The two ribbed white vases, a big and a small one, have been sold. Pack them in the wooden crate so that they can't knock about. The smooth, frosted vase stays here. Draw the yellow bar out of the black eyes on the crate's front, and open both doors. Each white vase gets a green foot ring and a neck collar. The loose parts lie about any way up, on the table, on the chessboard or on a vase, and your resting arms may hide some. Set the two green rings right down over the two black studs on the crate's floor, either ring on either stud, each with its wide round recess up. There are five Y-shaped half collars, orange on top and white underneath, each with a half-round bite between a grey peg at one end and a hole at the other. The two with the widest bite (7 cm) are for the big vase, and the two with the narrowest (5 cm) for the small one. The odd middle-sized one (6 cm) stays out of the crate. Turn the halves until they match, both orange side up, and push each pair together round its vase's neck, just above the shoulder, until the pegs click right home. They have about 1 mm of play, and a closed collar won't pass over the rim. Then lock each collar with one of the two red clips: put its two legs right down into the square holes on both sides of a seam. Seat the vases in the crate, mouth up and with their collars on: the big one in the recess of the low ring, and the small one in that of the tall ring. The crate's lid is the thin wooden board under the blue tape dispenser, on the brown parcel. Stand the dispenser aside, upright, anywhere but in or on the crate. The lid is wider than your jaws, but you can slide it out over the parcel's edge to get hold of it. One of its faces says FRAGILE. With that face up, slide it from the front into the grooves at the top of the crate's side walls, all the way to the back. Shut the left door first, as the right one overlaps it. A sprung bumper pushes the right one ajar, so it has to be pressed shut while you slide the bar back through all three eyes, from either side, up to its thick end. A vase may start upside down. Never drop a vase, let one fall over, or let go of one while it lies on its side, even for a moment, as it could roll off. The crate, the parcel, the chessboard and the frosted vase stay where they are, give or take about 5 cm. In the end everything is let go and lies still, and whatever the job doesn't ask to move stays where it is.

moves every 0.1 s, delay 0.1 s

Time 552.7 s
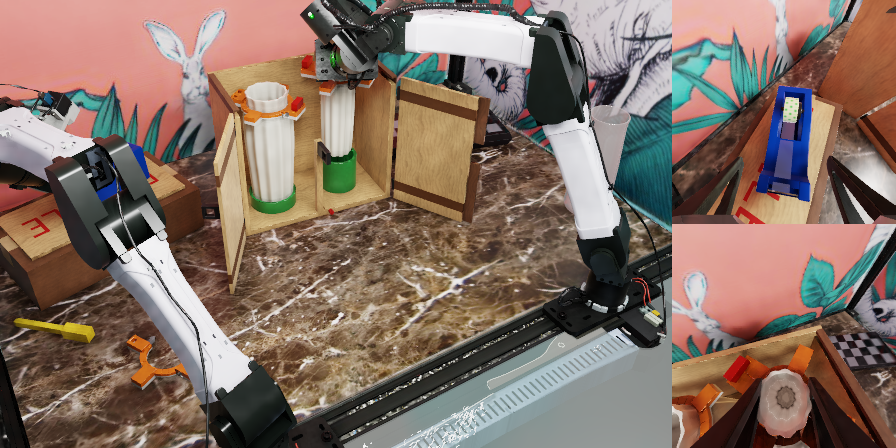C538 R501633533485549586599504515049 L397657483529559576594499465092

R504495494501500504490
R504493494501500504490
R504494494501500504490
R503496494501500503490
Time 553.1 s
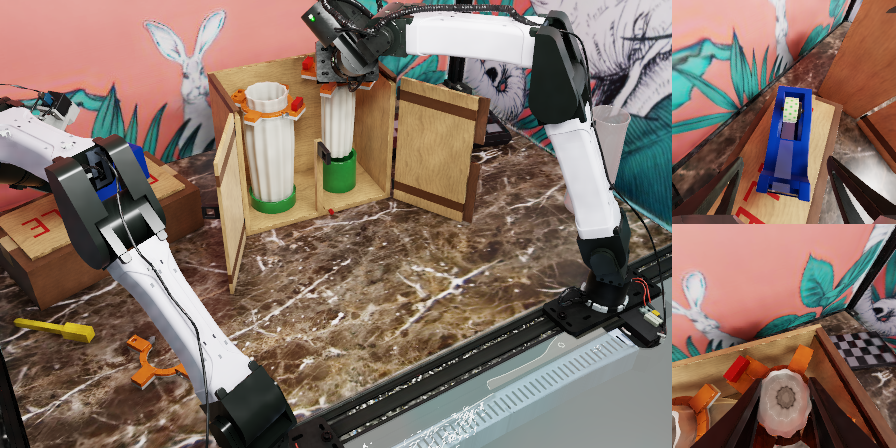C538 R502634533485548586599504514049 L397657483529559576594499465092

R503498493
R502502494499499501490
R501504494498498500490
R501508495497498499490
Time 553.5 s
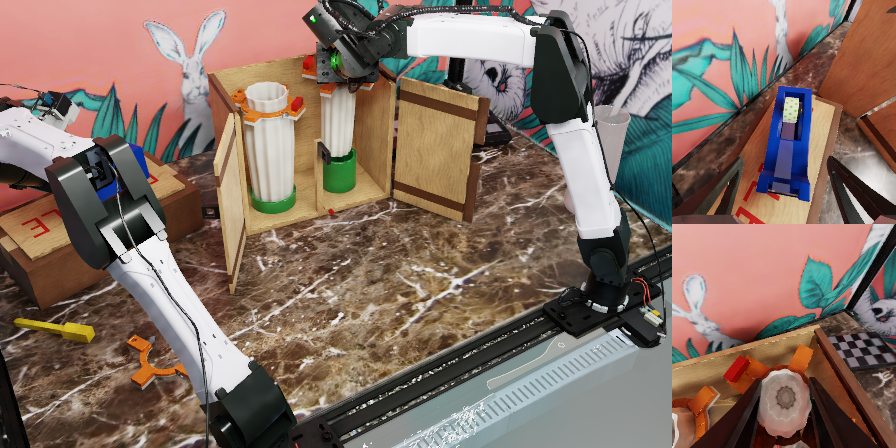C538 R502634533486547587599505514049 L397657483529559576594499465092

R500510495497498498490
R500513496497497497490
R499516496496497496490
R499516496496497496490
R499516496496497497490
R499516496496497497490
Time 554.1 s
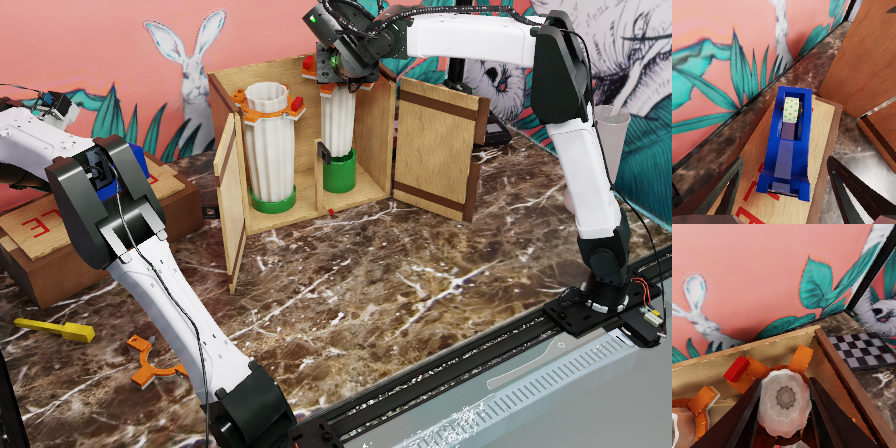C538 R502634533485547587599505514049 L397657483529559576594499465092

R499516495496497497490
R498516495496497497490
R498516495496497497490
R499516495496497497490
R499516495496497497490
R499516495496497497490
R499516495496497497490
R499516495496497497490
R499516495495498497490
R500516495495498497490
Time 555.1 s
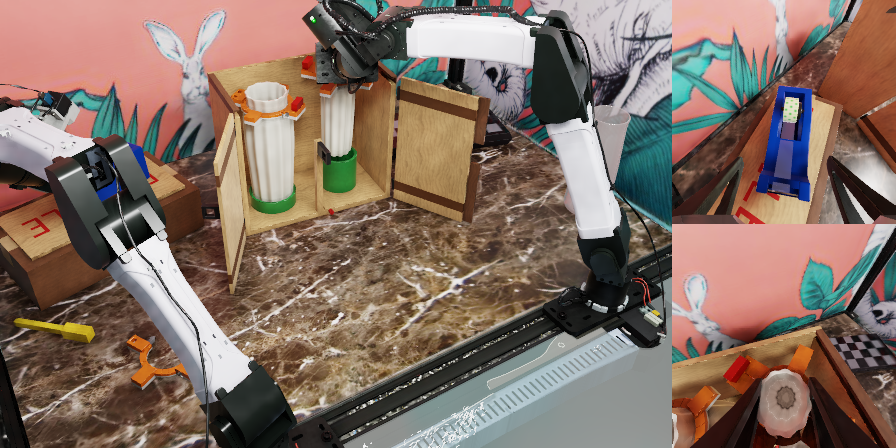C538 R501634533485546587599504515049 L397657483529559576594499465092

R500516495495498497490
R501510494495498498490
R502503492495498498490
R502501492496498498490
R502499493496498498490
R501498494497498499490
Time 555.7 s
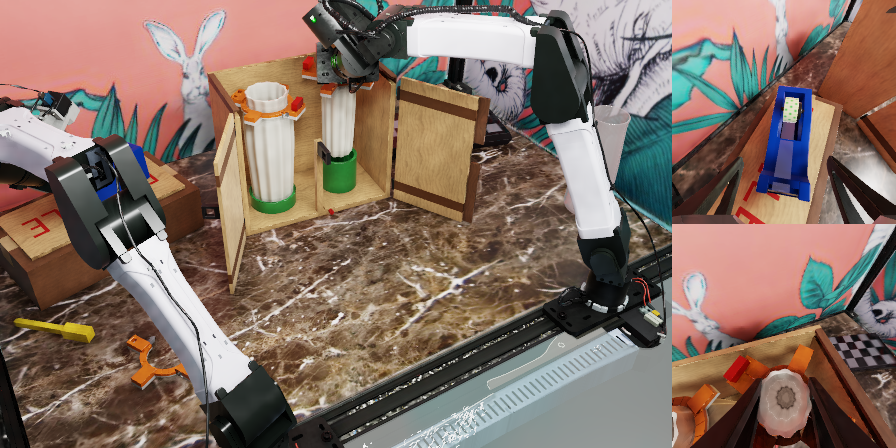C538 R502634533485547587599503515049 L397657483529559576594499465092

R501497494497498500490
R500496494498498501490
R500495494498498501490
R500494494498498501490
R499493494498498501490
R499493494498498501490
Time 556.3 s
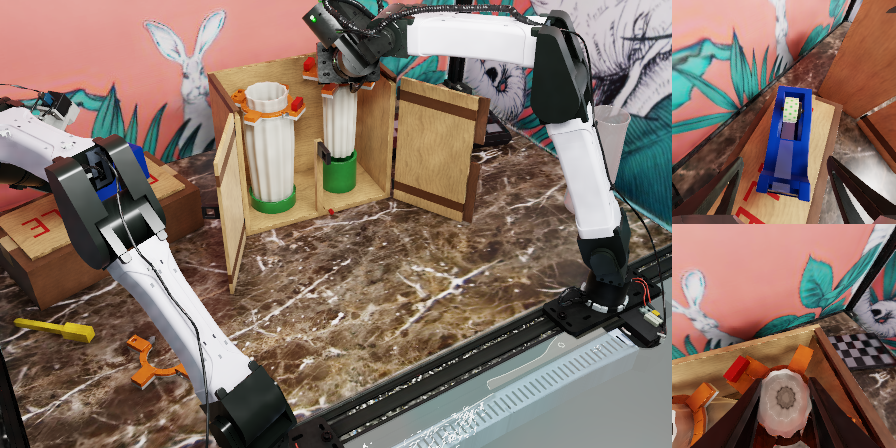C538 R502634533486548587599503515049 L397657483529559576594499465092

R499493494498498501490
R498493495499498502490
R498493496499498503490
R498493496499499503490
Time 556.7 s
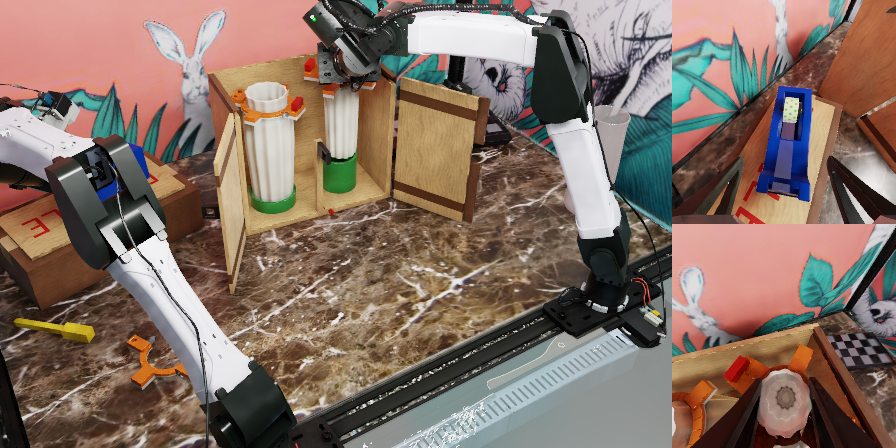C538 R502634532486549586599502515049 L397657483529559576594499465092

R498493496499499503490
R498493496499499503490
R498493496499498503490
R498493496499498503490
R498493496499499503490
R498493496
R498493496499499503490
R498493496
R498493497
R498494497
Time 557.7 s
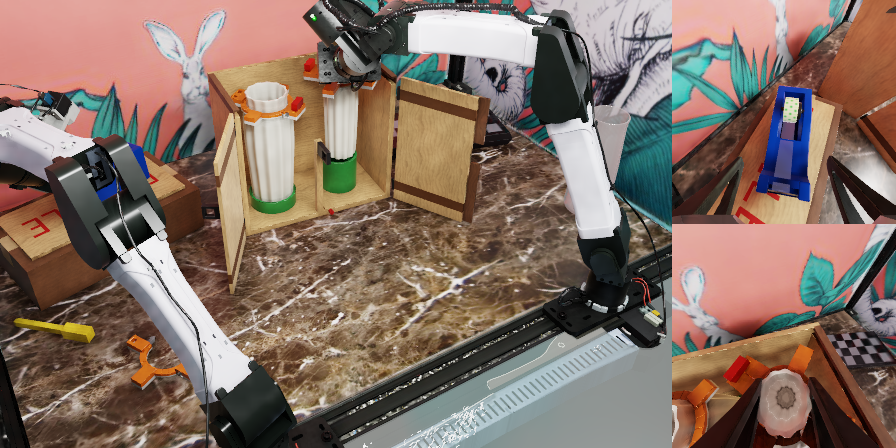C538 R502634532485550586599503515049 L397657483529559576594499465092

R499495497
R499495497
R499495497
R498496496
R497498496500498501490
R496499495
R495500494
R494501494500498500490
R494502494
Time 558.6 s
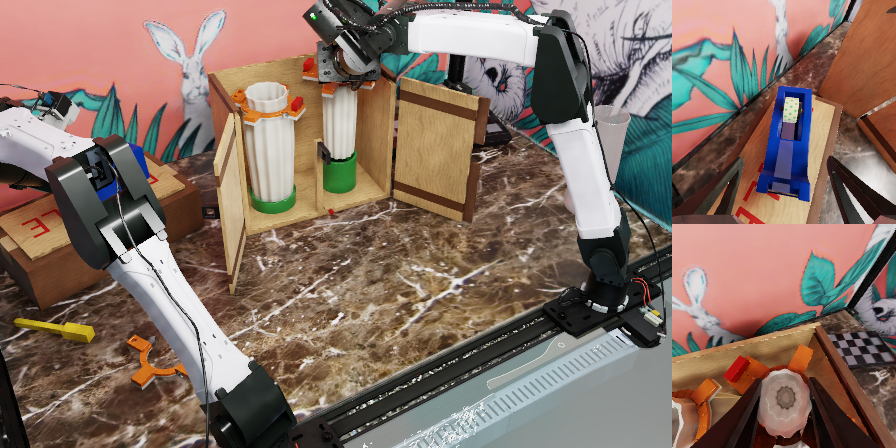C538 R502634532485550585599503516049 L397657483529559576594499465092

R495502495
R496502496
R497502497
R497502497
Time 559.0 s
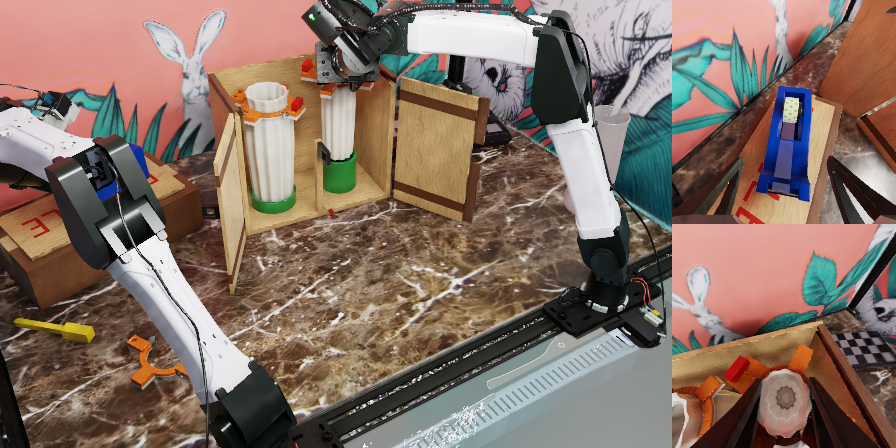C538 R501634531484550585599503517049 L397657483529559576594499465092

R497502497
R497501498
R497502497
R497501498
R497502498
R498502498
R498502498
R498501498
R498502498
R497504500500499499490
R497507501499500498490
R497509502
R497512503
R498512502
R498512502499500498490
R498513503
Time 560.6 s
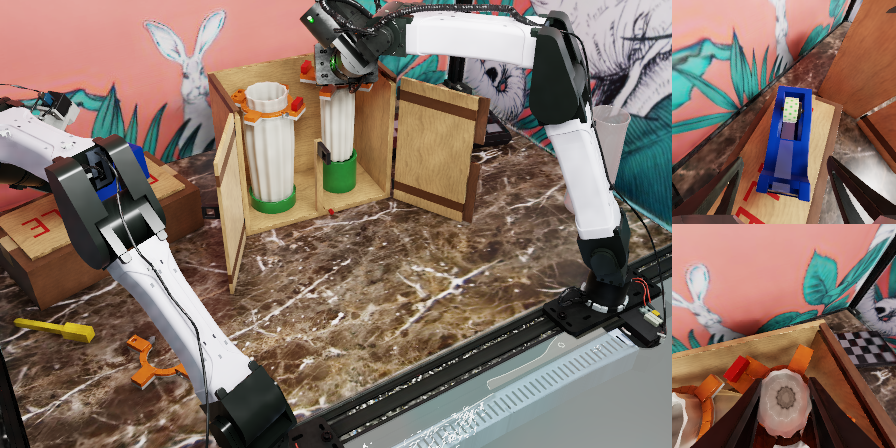C538 R501634531484550585599503517049 L397657483529559576594499465092

R497515503499500497490
R497516503498500497490
R497517503498500497490
R497517503498500497490
R498514503
R499511503
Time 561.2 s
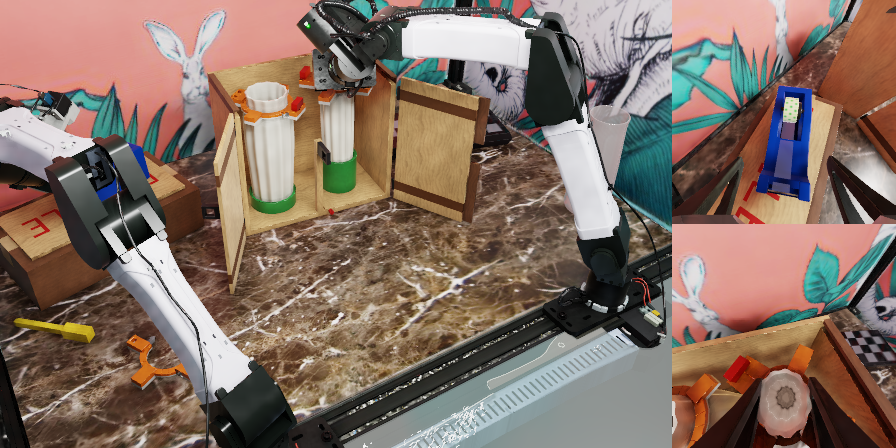C538 R500637531485551585599501517049 L397657483529559576594499465092

R499510503
R499510502
R499510502
R499510502
R499510503
R499510503
R499509502
R498508502
R499508501
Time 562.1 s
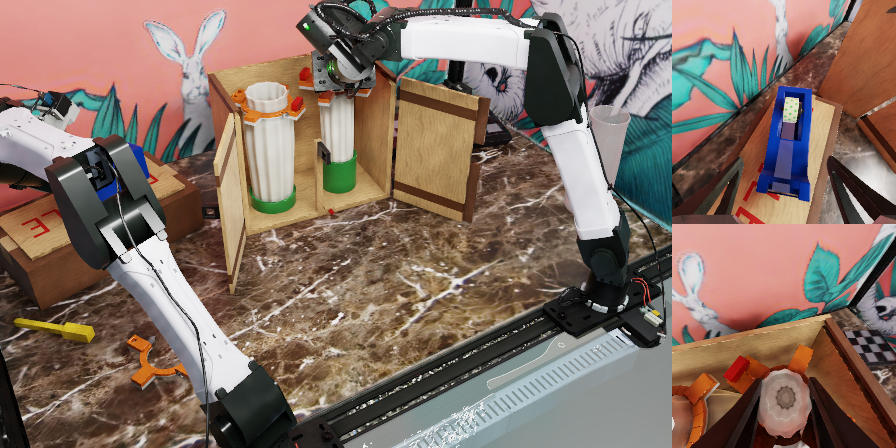C538 R500638531485551585599500517049 L397657483529559576594499465092

R499508502
R499507502
R499507502
R499507502
R499507502
R499507502
R499506501
R499505500
R499503500
R499503500
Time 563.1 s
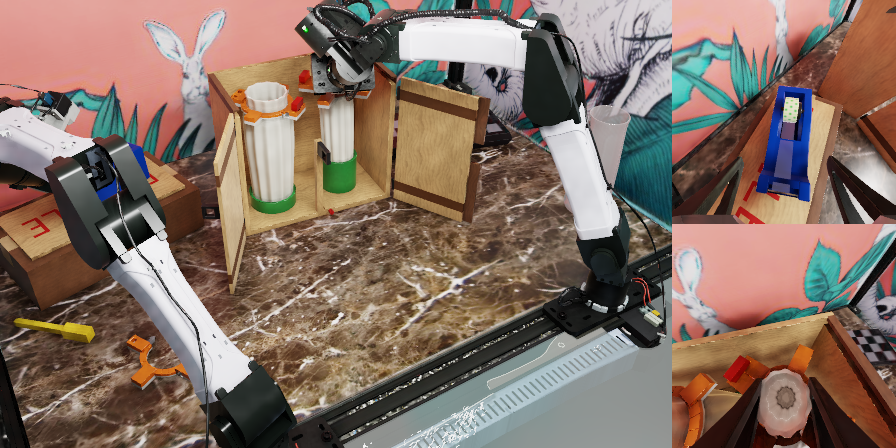C538 R500639531486552584599500517049 L397657483529559576594499465092

R499503500
R499503500
R499503500
R500503500
R500503501
R500503500
R500503500
R500503499
R501502500500500501490
R502501500501500503490
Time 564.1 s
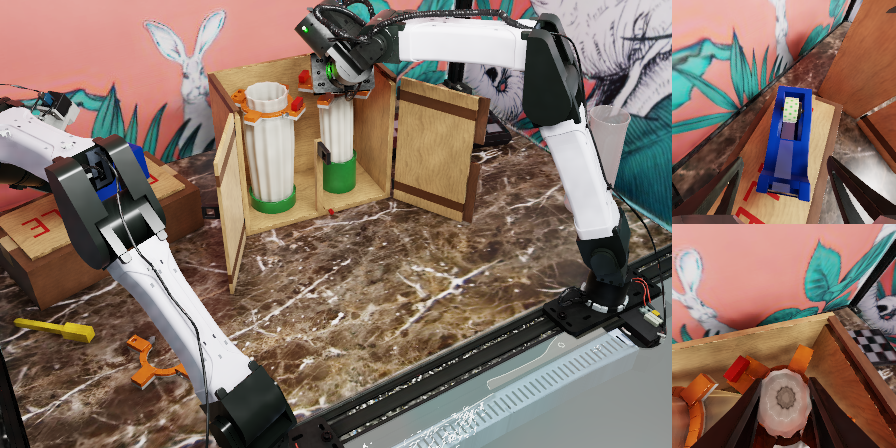C538 R500639531485551585599500517049 L397657483529559576594499465092

R504497500501500504490
R505493499501500505490
R505492499501499505490
R506492499501499505490
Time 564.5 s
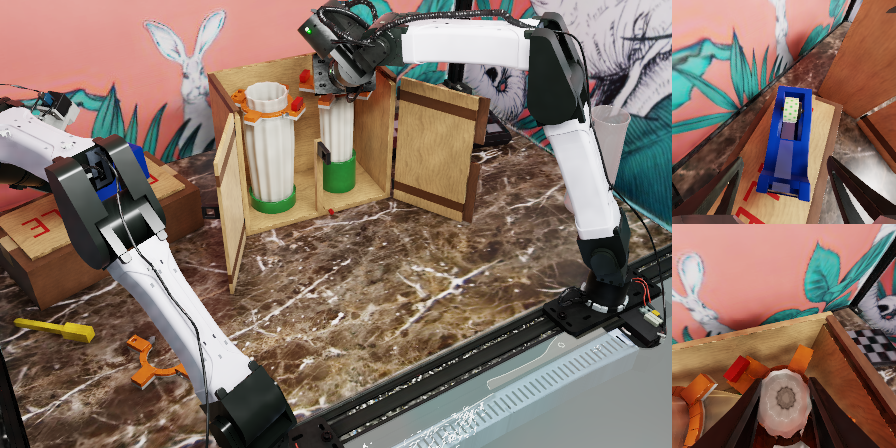C538 R500639531485550585599502517049 L397657483529559576594499465092

R506493499500500504514
R505494500500500502514
R506487493499500501512
R508481485
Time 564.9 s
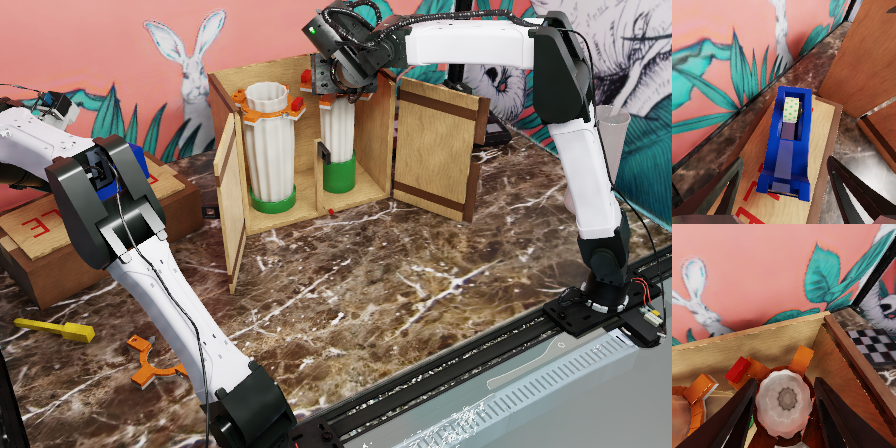C538 R501638531483549585598505517062 L397657483529559576594499465092

R511474479499500498500
R513467475
R513459470
R515454469501500500500
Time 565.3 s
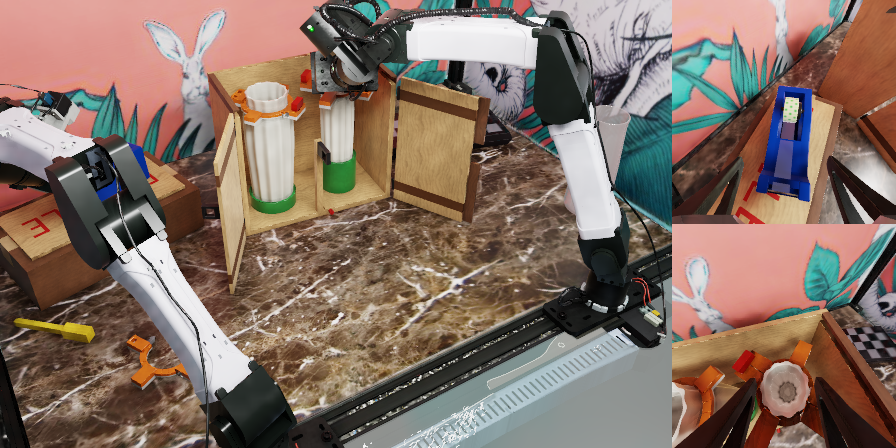C538 R500635526483551584598504518062 L397657483529559576594499465092

R516455473502501501500
R517459478502501501500
R516474487
R514485494501502498500
